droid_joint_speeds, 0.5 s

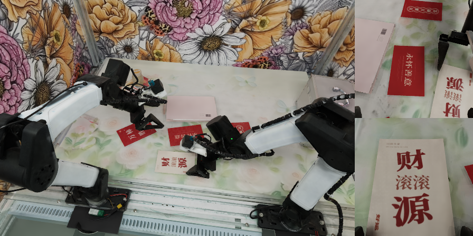R joints 52 94 34 9 -27 -29, 161 16 21, 0 71 -70, 100 0 0, 95. L joints -10 66 49 -44 43 50, 239 141 172, 23 -73 -64, -95 -30 0, 94. Camera -246 20 723, 65 7 -76, 11 -99 0

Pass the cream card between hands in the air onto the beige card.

[0.00, 0.09, -0.01, 0.03, -0.01, 0.00, 0.00, 0.00, 0.00, 0.00, 0.00, 0.01, 0.00, 0.00]
